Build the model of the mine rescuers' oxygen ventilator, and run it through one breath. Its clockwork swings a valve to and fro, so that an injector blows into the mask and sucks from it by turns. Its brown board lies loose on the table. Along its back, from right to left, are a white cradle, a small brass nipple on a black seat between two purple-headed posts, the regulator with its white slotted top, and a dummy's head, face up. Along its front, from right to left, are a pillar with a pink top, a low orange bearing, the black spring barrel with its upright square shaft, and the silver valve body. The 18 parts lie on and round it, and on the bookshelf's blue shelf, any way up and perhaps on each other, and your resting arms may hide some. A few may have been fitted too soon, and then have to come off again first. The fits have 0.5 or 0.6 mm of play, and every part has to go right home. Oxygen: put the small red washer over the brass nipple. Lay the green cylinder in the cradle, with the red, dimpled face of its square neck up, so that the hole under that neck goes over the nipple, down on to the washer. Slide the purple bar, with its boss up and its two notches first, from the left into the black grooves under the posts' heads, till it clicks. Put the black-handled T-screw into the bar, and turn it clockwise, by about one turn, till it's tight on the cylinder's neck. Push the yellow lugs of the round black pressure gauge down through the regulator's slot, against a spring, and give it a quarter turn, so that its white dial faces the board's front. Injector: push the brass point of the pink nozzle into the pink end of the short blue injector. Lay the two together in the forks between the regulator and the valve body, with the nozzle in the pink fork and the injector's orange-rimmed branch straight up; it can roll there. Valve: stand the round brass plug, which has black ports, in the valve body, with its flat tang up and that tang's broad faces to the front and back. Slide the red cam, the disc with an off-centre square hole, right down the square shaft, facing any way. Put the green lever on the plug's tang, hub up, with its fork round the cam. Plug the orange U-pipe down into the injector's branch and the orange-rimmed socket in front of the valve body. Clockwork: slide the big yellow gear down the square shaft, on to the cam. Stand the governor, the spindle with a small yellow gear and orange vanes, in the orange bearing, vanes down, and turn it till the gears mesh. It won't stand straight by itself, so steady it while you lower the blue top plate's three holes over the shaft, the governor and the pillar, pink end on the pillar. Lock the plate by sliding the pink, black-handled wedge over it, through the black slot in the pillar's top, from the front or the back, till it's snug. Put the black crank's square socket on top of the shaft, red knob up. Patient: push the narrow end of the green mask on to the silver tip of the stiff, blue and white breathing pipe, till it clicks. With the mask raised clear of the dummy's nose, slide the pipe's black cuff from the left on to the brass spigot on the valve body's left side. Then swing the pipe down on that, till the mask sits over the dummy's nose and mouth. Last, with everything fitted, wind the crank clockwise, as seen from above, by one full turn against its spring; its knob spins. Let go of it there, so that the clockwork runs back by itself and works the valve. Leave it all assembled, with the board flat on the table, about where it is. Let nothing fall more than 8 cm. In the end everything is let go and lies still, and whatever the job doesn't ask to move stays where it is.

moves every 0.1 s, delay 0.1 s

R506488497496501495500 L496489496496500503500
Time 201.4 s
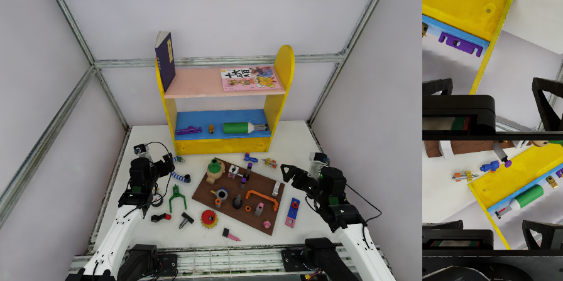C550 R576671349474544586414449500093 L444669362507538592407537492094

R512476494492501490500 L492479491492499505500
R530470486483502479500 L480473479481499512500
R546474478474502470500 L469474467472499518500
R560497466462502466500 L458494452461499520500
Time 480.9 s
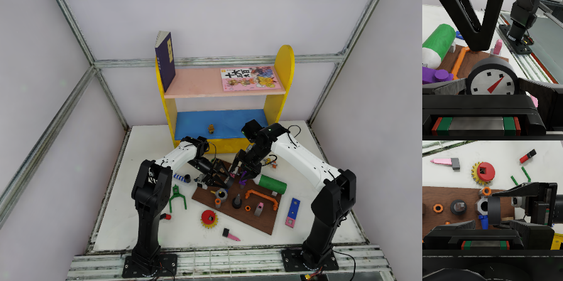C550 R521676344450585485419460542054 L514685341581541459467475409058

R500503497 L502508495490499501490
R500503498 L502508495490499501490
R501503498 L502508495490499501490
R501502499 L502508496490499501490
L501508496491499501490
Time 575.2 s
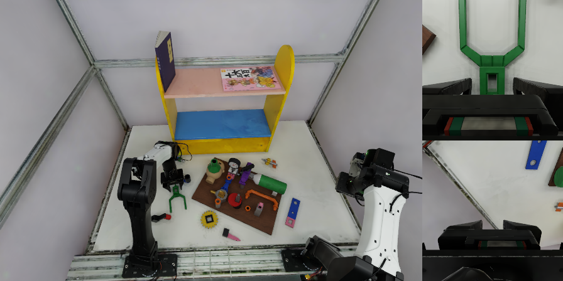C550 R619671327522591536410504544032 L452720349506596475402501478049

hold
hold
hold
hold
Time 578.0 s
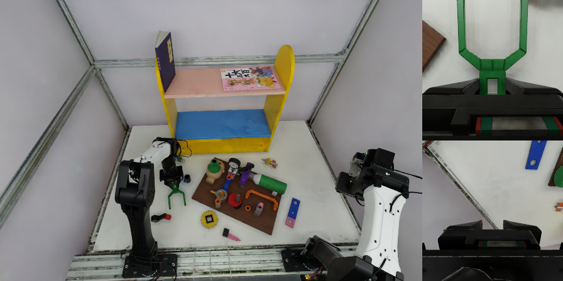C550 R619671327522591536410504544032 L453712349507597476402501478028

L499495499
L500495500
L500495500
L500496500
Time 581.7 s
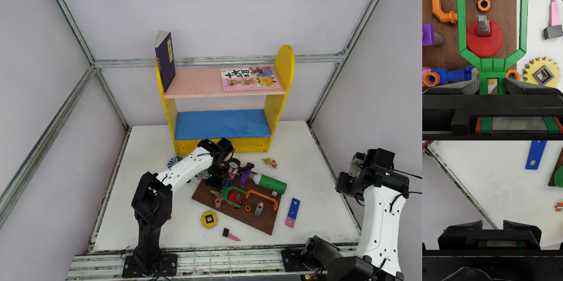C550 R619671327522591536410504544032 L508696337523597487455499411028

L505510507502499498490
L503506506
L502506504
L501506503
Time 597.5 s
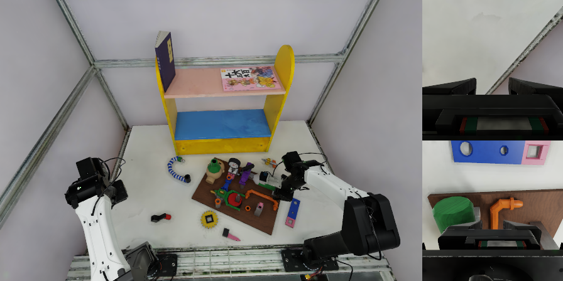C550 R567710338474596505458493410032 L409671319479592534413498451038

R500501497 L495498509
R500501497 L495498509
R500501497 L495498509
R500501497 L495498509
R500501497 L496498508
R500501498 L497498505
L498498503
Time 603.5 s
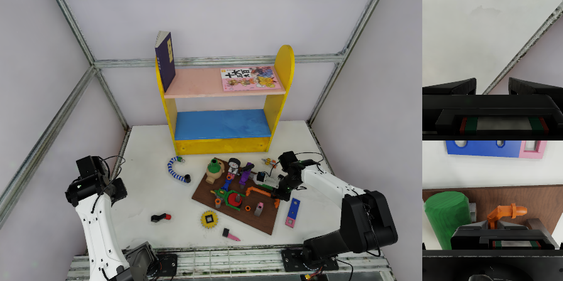C550 R564711338473596502459491409014 L408670321477591535413497451038

R501493500
R501493500
R501493500
R500493500
R500493499
R500493500
R500493501
R500493501
R500493501
R500493501
R500493502
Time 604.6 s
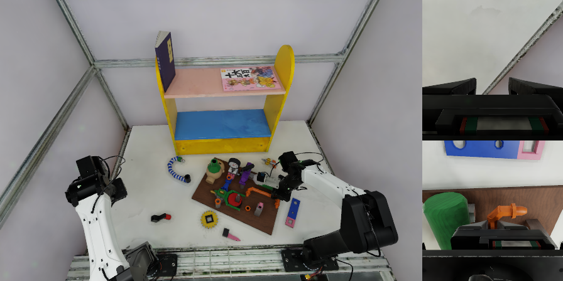C550 R564710337473596502459491409014 L408670321477591535413497451038

R500495502
R500498501
hold
hold
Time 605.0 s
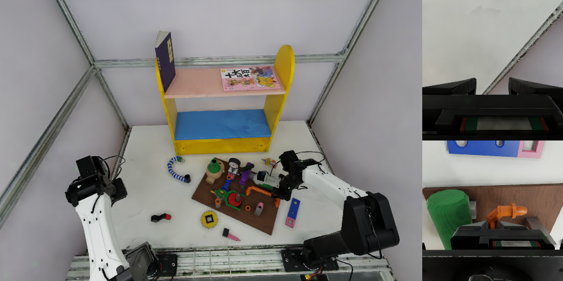C550 R564709338473596503459491409014 L408670321477591535413497451038

R499487500501499500490 L510489502500505499508
R498473500503497501490 L520478505500510499508
R490454502512488505490 L546475510498523496505
R484443501521479509490 L568482512495533493500
R477448498526471511490 L584496510488538484500
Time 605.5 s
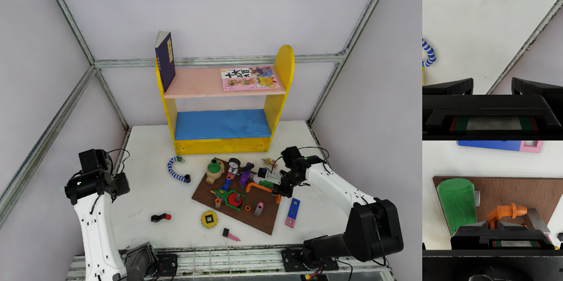C550 R562697339469594512467501406014 L418661326484589543405498469045

R473458498529466511490 L588503508483537478500
R469472500530464510490 L588507507479533474500
R467480504532463509490 L590509505477531471500
R465488506534463509490 L593509502476529471500
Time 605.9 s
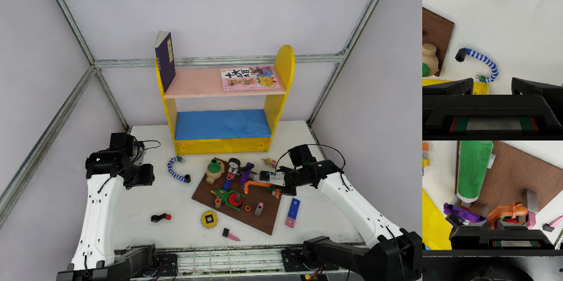C550 R555684338453584526498528404014 L445661333517594529402516507045

R463490508537464509490 L593508502476526471500
R459492511539464509490 L592510501475524475500
R455492512541464509490 L591512501475523478500
R449495514542464510490 L589517499477523486500
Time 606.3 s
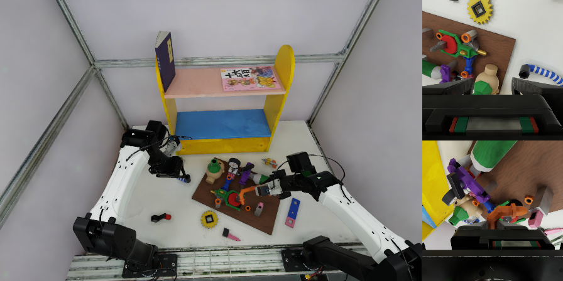C550 R544684337437571531527558423014 L474664337543590500414541529045

R444499514542464510490 L585521497479523492500
R433503515535465510490 L567529490484517497500
R423506516529467510490 L549536484487511499500
R428501515521475509490 L527532482490504500500
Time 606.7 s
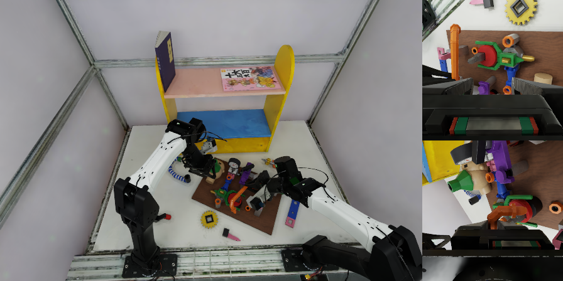C550 R526689338422559523545577456014 L498673337544587478425550543045

R438492515516482509490 L517528488492500499500
R460480515513490509490 L509520493494498499500
R478480514510495508490 L506513495494498499500
R491488508506498505490 L503506495495498499500
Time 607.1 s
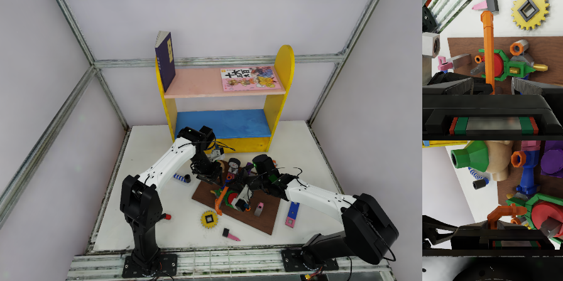C550 R511689340416553516547583472014 L502679336544586476425550543045

R495495505503499503490 L502504494494499500500
R495496505502500503490 L501505492494499500500
R495496505502500503490 L501505492494499500500
R495496505502500503490 L501505492494499500500
R496496506502500503490 L500505491493499500500
R496496506502500503490 L500505491493499500500
R496496506502500503490 L500505491493499500500
R496496505502500503490 L500505490493499500500
R496496505502500503490 L500505490493499500500
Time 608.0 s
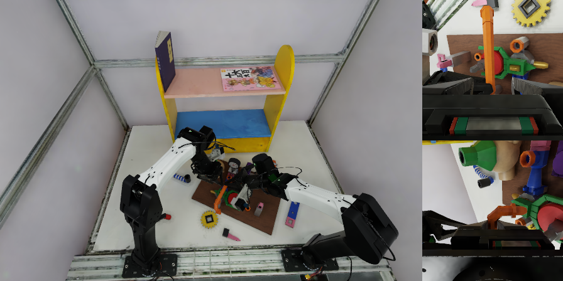C550 R511688340416552516547584473014 L502679337545586477425550543045

R496497505 L500505490493499501500
R497498504 L500505490493499501500
R497499504 L500505491493499500500
R497499504 L500505491493499500500
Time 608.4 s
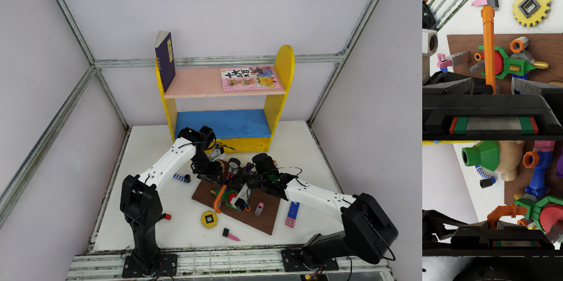C550 R511688340415551516546585474014 L502679337545586477425550543045

R497499504 L500505491493499500500
R497499504 L500505491493500500500
R497499504 L500505491493499500500
R498499503 L500505491493499500500
R499498502 L501505491494500500500
R499498501 L500505491494500500500
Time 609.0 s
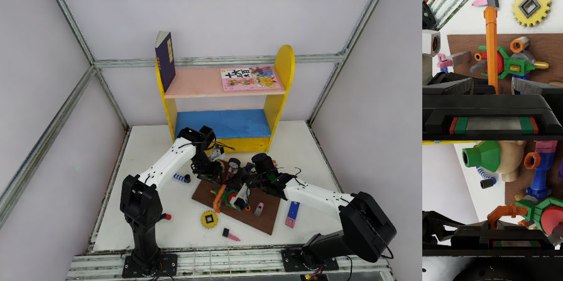C550 R510688341415550516545585475014 L502679337545586477425551543045

R500498501 L500505491493500500500
L500505491493499501500
L500505491493499501500
L500505492494499500500
L499504493494499500500
L499504493494499500500
L499504492493499500500
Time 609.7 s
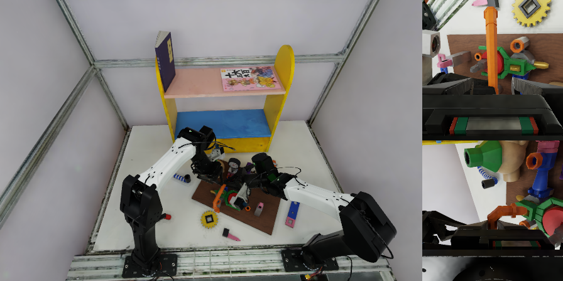C550 R510687341415550516545586475014 L502679337545586477425551543045

L500504491494499500500
L500504491494499500500
L500504491494499500500
L500504491493499500500
L500504491493499500500
L500504491493499500500
L500504491494499500500
L500504491494499500500
L500505492494500500500
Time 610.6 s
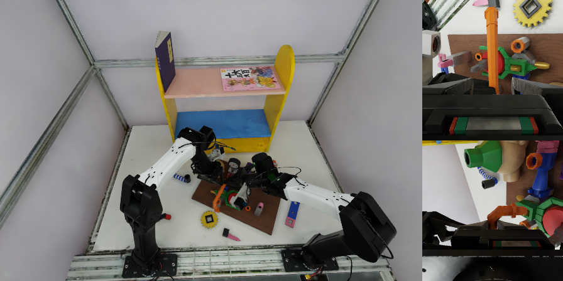C550 R510687341415550517545586474014 L502679336545586476425551542045

L500504493495500500500
L499504493495500500500
L499504493495500500500
L499504493495500501500
L499504493495500501500
L499504493495500501500
L499504493495499501500
L499504493495500501500
L499504493495500501500
L499504493495500501500
L499504493495500501500
L499504493495500501500
L499504494495499501500
L499504494495499501500
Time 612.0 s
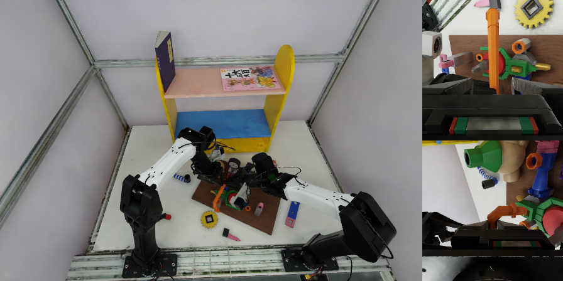C550 R510687341415550517545586474014 L502678336546585475425552542045

L499504495496500501500
L499504495496500501500
L499505496496500501500
L499505496497500501500
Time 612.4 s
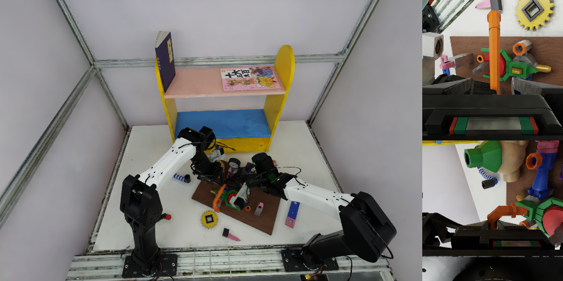C550 R510687341415550517545586474014 L502678336546585475425552541045

L499505497497500501500
L499505497497500501500
L499504497497499501500
L499504497497500501500
L499504497497500501500
L499504497
L499504497
L499504497
L500504497
L500504497
L500504498
L499504499
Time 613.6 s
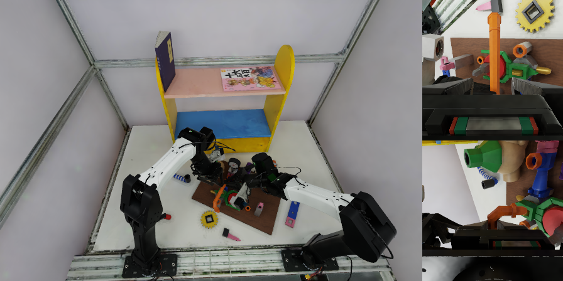C550 R510687341415550517545586474014 L502679335545585473425553540045

L499504499
L500504498
L500503498
L500503499
L500503499
L500503499
L500503499
L500503499
L500503499
L500503499
L500502499
L500502499
L499502499
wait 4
L501503498
L502506498
L503508498500499500500
L505507499
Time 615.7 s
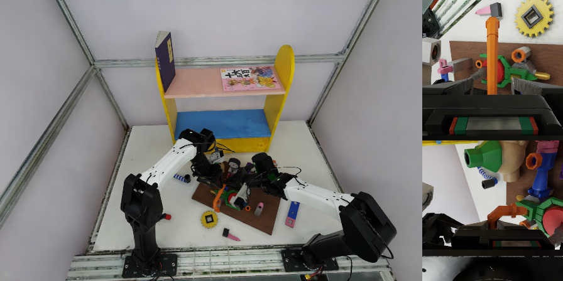C550 R510687341415550517545586474014 L501681334544585471424553538045

L507505500
L507503501503498499500
L507502501503498498500
L505500502503498498500
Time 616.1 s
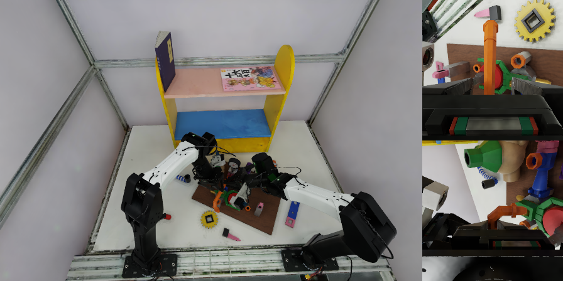C550 R510687341415550517545586474014 L503685332543585469423552537045

L506499502504499498500
L507498502505499498500
L507500501505499498500
L507500501504499498500
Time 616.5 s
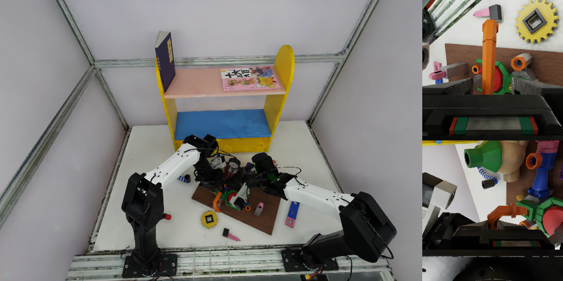C550 R510687341415550517545586474014 L504688331543585469423552536046

L506499502505499497500
L507498503505500497500
L506497502505500497500
L505493503505500497500
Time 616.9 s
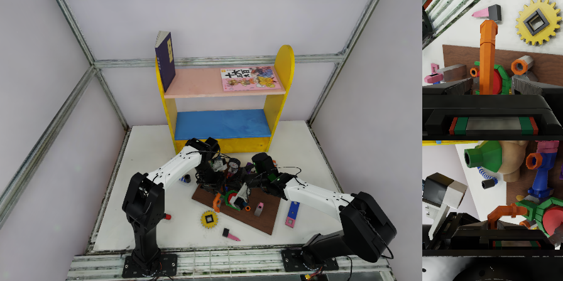C550 R510687341415550517545586474014 L505690331543585469423552536046

L504493503505499497500
L503491503505499497500
L502491503505499498500
L502489503505500497500
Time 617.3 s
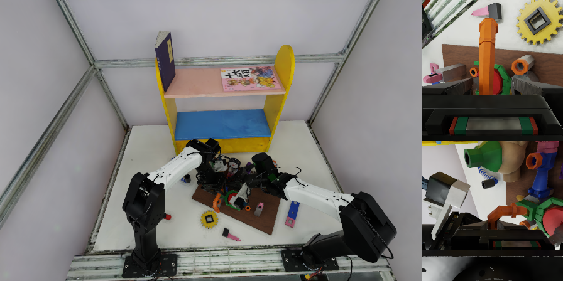C550 R510687341415550517545586474014 L505691331543585469422552535046

L502489503505500497500
L502489503505500497500
L502489503505500497500
L502489503505500497500
L502489503505500497500
L502490503504500498500
L502493502503500499500
L501497502
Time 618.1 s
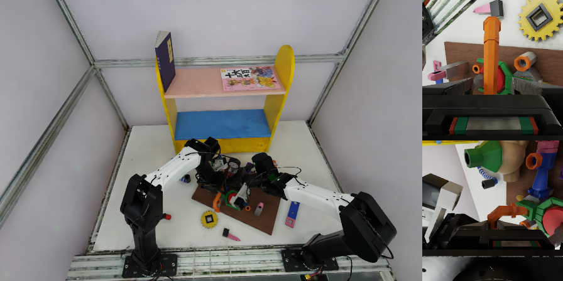C550 R510687341415550517545586474014 L505689331545585472423553537046

L501498502
L501498502
L501498502
L501498502
L501498502
L501499503
L501498503
L500499503
L500499502
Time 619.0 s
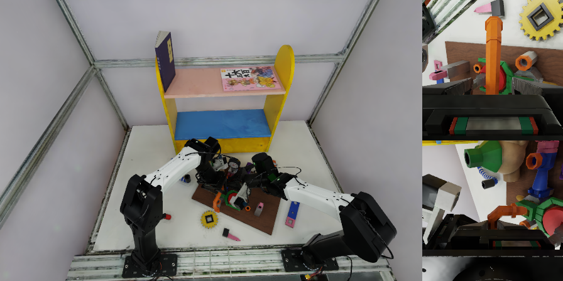C550 R510687341415550517545586474014 L506688331545585472423553537046

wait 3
L500500503
L501501504502500500500
L501501503502500500461
L501501502502500500461
L500501501501500500480
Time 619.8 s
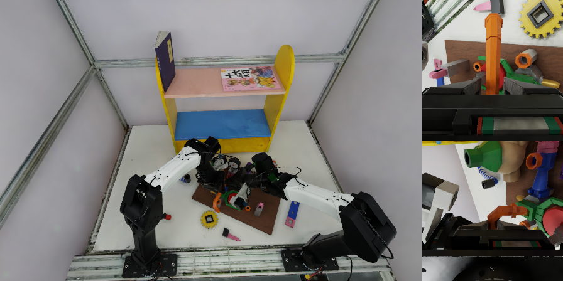C550 R510687341415550516545586474014 L506688332545585473424552538014

L499501501501500500494
L499501501500500500494
L499501501500500500494
L499501500
hold
hold
hold
L499501499
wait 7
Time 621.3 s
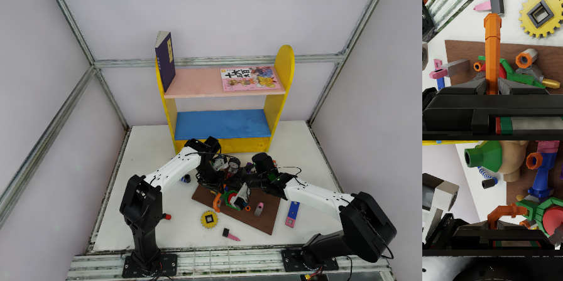C550 R510687341415550516545586474014 L506688332545585474424552538013

hold
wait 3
R500501500500500500514
R500501500500500500514
R500501500500500500511
